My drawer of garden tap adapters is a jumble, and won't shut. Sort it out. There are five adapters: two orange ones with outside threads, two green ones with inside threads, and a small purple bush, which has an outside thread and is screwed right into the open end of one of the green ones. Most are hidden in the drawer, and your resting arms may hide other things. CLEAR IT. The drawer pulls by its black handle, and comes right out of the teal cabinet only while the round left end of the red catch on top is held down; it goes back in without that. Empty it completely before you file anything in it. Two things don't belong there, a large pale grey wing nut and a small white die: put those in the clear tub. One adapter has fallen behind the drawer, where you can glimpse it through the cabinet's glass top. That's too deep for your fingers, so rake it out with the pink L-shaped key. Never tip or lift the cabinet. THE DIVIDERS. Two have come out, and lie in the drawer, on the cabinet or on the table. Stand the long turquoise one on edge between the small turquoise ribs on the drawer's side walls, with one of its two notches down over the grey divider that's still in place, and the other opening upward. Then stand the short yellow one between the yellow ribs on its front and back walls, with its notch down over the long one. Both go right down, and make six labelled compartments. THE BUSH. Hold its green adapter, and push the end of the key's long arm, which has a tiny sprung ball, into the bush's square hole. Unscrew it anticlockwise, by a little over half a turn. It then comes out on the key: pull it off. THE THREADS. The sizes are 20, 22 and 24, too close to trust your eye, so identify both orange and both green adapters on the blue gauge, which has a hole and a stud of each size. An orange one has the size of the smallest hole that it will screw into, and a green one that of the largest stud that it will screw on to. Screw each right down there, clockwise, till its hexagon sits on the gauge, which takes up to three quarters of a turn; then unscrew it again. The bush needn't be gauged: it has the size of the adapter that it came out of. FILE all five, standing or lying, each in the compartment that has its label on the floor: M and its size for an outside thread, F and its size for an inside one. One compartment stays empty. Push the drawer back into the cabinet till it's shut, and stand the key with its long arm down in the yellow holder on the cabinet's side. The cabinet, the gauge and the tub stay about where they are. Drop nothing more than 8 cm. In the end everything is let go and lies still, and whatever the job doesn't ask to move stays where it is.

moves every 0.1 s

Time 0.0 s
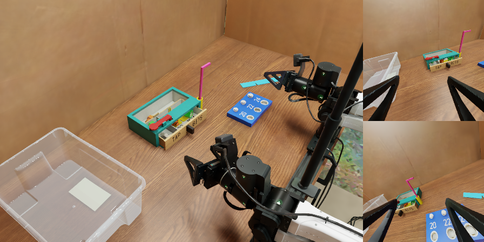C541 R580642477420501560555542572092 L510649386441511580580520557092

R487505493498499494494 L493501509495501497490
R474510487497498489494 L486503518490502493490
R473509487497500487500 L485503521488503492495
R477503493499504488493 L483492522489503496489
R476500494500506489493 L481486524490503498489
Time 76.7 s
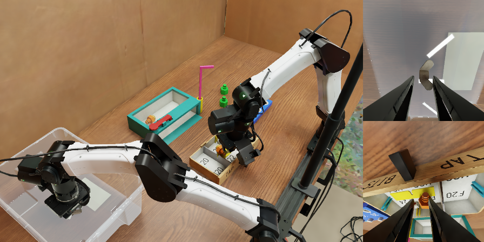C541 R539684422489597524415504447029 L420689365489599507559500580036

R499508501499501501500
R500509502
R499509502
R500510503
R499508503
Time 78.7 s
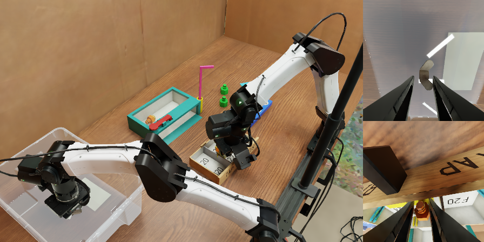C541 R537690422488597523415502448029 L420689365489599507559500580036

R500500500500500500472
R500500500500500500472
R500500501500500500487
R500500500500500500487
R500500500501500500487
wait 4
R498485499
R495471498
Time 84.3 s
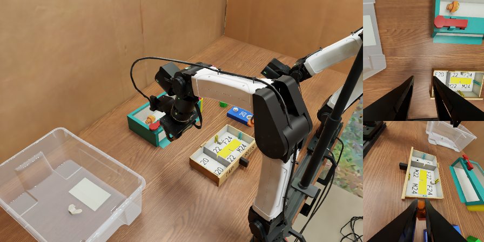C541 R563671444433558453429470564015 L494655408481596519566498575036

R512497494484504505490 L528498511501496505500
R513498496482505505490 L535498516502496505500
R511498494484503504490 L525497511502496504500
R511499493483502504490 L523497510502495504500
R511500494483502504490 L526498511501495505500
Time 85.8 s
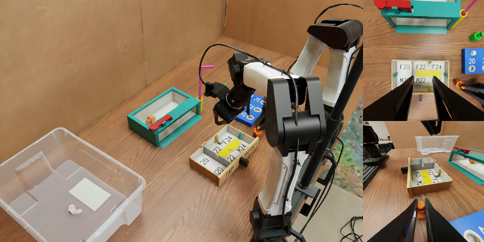C541 R570682447424531443440500580014 L532659430474593526568498574036

R503503494496500504490 L513528504499496504500
R504502494497500503490 L509530503500496505500
R503505495498500502490 L511534502499497505500
R504506495 L509532499498497504500
R505506495 L504526498498497504500
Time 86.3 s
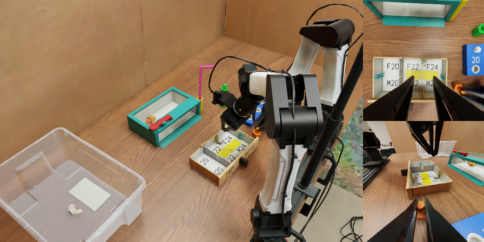C541 R570682447423525442440500580014 L538670433473592528567498574036

R505506495 L501521497498497504500
R505507495 L500519496498498504500
R505507495 L500517496498498504500
R506507495501500497490 L499516495498498504500
R506506495501500497490 L499515495498498504500
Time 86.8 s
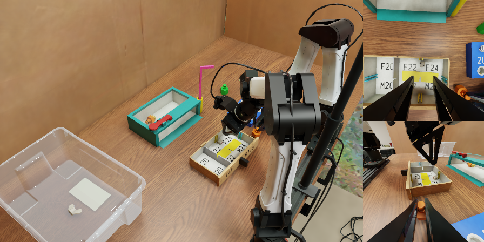C541 R569682447422524442440499580014 L539674434472592527566498575036

R506506495501500497490 L499515495498498503500
R505506496 L499515495499499503500
R504505497 L499513495499499503500
R504505497500500497490 L499510494498499503500
R504505497500500497490 L499507495498499503500
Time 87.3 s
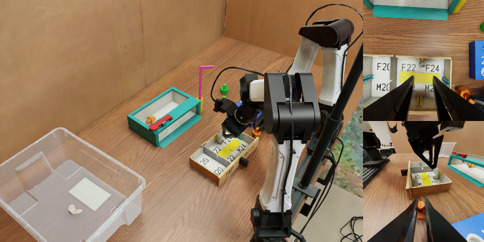C541 R569682447422524442440498580014 L539677434471592528566498575036

R504505497500500497490 L498507495498499503500
R504505497500500497490 L498506495498499503500
R504505497500500497490 L498506495498499503500
R504505497500500497490 L498505496498499503500
R504505497500500497490 L499503497
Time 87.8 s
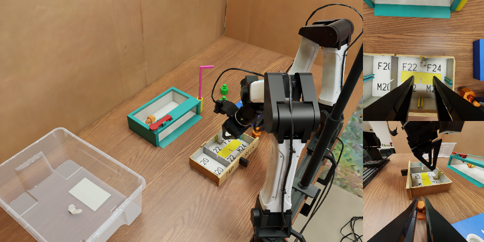C541 R570682447422524442440497580014 L539679433469592526566500575036

R504505497500500497490 L499501498
R504505497500500496490
R504506496500500496490
R504506496500501496490
R504505497500501496524
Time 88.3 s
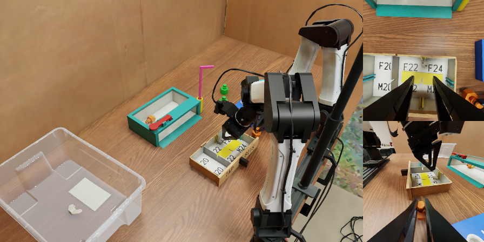C541 R570683447422524442440496580017 L539679433468591526565502576036

R504505497499500496524
R503504498499500496518
R500497499
R498494500499500503500
R498494500499500503500
R499494500499500503500
R499494500499500503500
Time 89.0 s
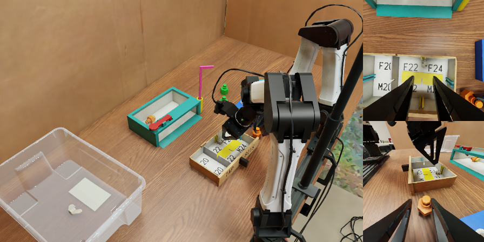C541 R571686446424529442440500580037 L539679433468591526565502576036

R499495500499500503500
R498495501
R499496501
R499497501
R499498501
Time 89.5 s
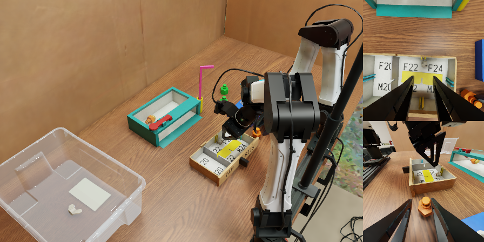C541 R571684445423527442440500580037 L539679433468591526565502576036

R499499502
hold
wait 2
L500503501
L499506502
L499509503
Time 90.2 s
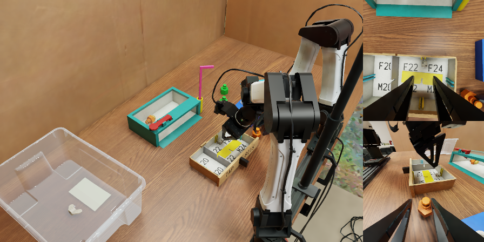C541 R571684445423527442440500580037 L539679433468591526565501576036

L499511503
L498511502
L497510502
L496510503
L496511503
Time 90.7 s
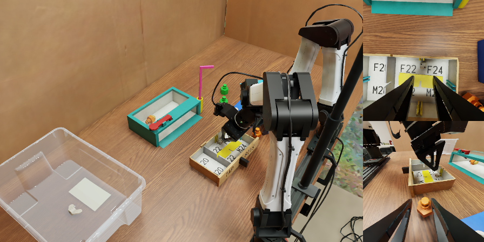C541 R571684446423527442440499580037 L539682434468591526565501576036

L496510502
L496510502
L495510503
L495511503
L495510501
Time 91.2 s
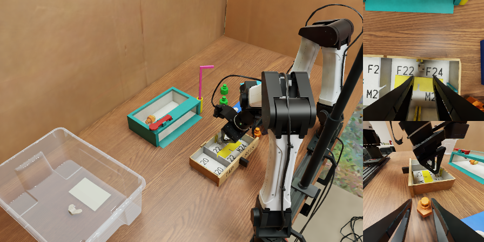C541 R571684446423527442440499580037 L539685435468591526565501576036

L494510501
L493510502
L492511503
L493510501
L493510501
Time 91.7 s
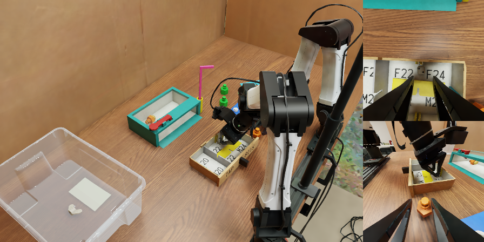C541 R571684446423527442440499580037 L538688436468591526565501576036

L493510502
L493512502
L494510501
L495507500
L495505500
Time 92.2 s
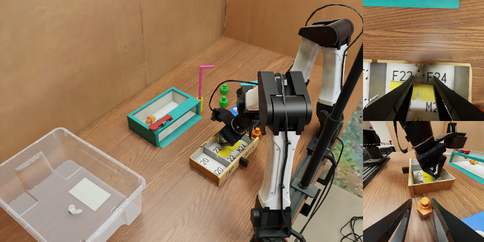C541 R571684446423527442440499580037 L537690436468591526565501576036

L495504501
L497504500
L499503500
hold
hold
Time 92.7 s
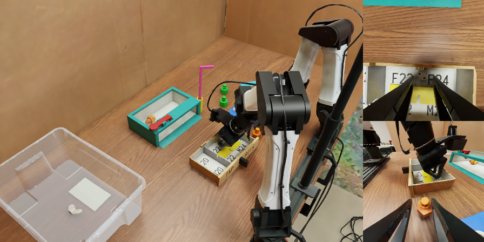C541 R571684446423527442440499580037 L536691437469591526566501575036

hold
L499500500500500500464
L500500500500500500464
L500500500500500500487
L500500500500500500487
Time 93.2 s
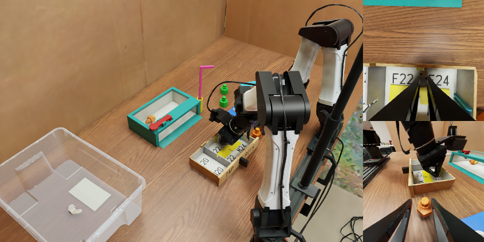C541 R571684446423527442440499580037 L536691436469591526566501575014

L500500500500500500487
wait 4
R499478509501501496500 L503484502
R499455518503501492500 L507468503
R499455531511501493500 L507452506
R502471537515500493500 L505439513508500500490
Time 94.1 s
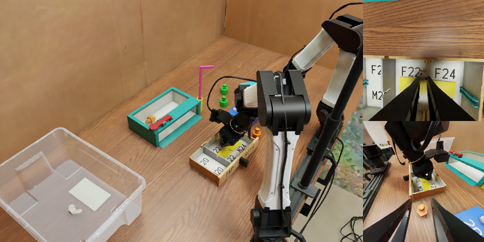C541 R571670451425533443442508581037 L536687432469593517566508575014

R507487533513500489500 L505433517511500500490
R510498536514500487500 L504433514510500500490
R512503540514500486500 L503436509508499500490
R513507537512500486500 L503442508508499500490
R514510537510500485507 L498442506509499499490
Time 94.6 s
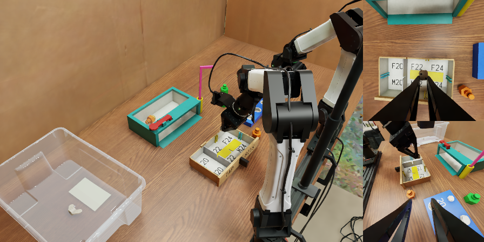C541 R575666467430553452446505584039 L536669432469593519566507575014

R514512538508501483507 L493441501508499499490
R513511539508501483500 L490442499507499499490
R514510539507502483500 L481445496507499498490
R514510539506503483500 L475451493507500498490
R514510541505504482500 L472454488506501498490
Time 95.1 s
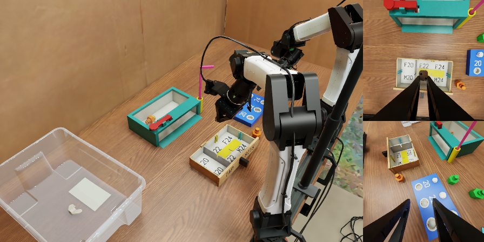C541 R579667483440570462449503586043 L529656428471594518564505577014

R511510527502503486500 L482462494506502499490
R511510527502503486507 L481468492505502499490
R512510530502504485507 L476474488504502498490
R513509539504504484500 L468476482504501498490
R511509528502504487500 L478476488505502500490
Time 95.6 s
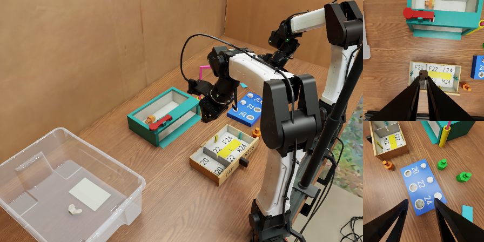C541 R582667497451581469453505588050 L517651422473595517562503579014

R511509528503504487500 L480479486504504500490
R512509532503504486500 L476483483503504499490
R513509540504505484500 L469485477502502498490
R511510529502504487500 L479486482502503499490
R512510528502504486507 L481487483502504499490
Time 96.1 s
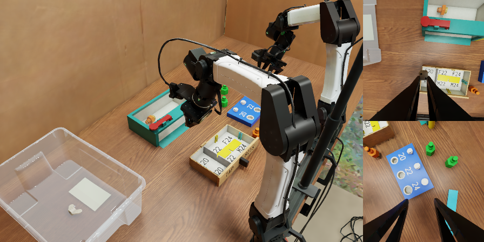C541 R585668509462590477456505590051 L505649415475595517561502579014

R513509532503505485507 L478487482502504499490
R513509540505505484500 L471487477502503499490
R512510529503505487500 L480486484502503500490
R513512528503505487500 L480486486502504500490
R514513531503505485500 L476485485502504499490
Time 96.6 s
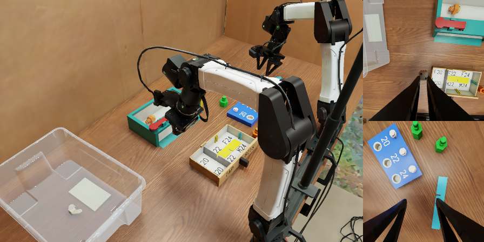C541 R588668522475596485461504592056 L495650406478597515561502579014

R514514539504506484500 L467485481502502499490
R512514528503505487500 L475486490502503500490
R512519526504505487500 L477489491502504500490
R512524527505505486500 L473489489502504500490
R512528533506506485500 L465488483502502500490
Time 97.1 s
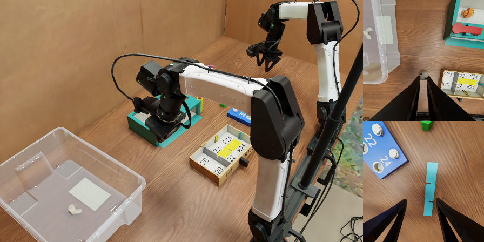C541 R592671533489599493465503594056 L482649398481597513560501580014

R510525524504505487500 L475488489502503500490
R507527517503504490500 L475488490502503500490
R504530513503503492500 L472488489502503500490
R503535512503503493500 L464488484501502500490
R504532504499502494500 L474489489
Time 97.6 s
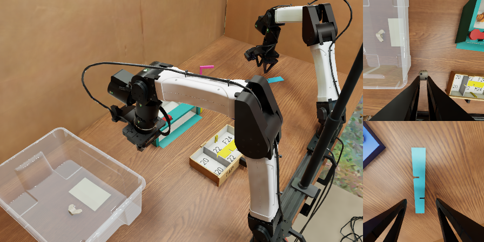C541 R594678542497600501469498595056 L470649389484598511559501581014

R504527496497502494500 L474489490502503501490
R503521495497501496500 L472488488502503500490
R502518495497501496500 L464488483
R501517495497501497500 L473490489
R501517495497501497500 L474490490501503501490
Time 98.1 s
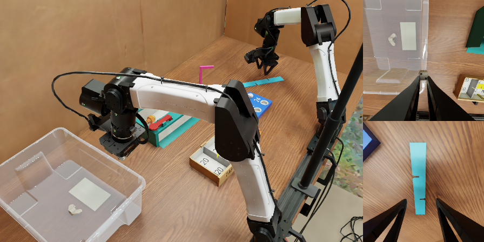C541 R595680542499600501470499595056 L459649382486598510559500581014

R500515495497501498500 L472489488
R499510496 L463490484501502501490
R498504499 L473491487
R498501500 L473495489501502501490
R498500500 L472498488501502500490
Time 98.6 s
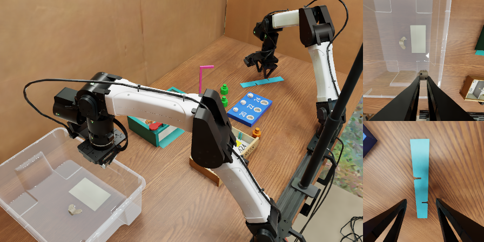C541 R596684541501600498471502596056 L446649375489599508559500580014

L465501484
L475502487
L480509491501501501490
L482514494
L479521493501501501490
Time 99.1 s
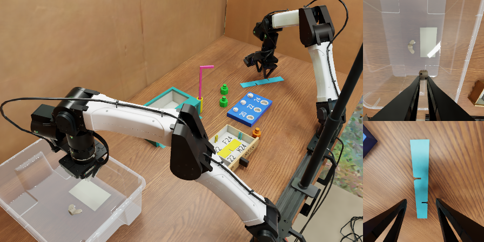C541 R595684541501600498471502596056 L437656369490599507559500581014

L482530493
L487534495501501500490
L496530498
L501533500
L501536501
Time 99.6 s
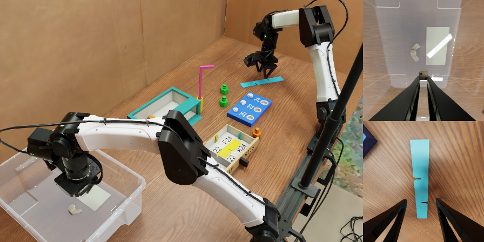C541 R595684541501600498471502596056 L431671367489599507560501580014

L504530501
L503523501
L501519501
L502517501
L502515501
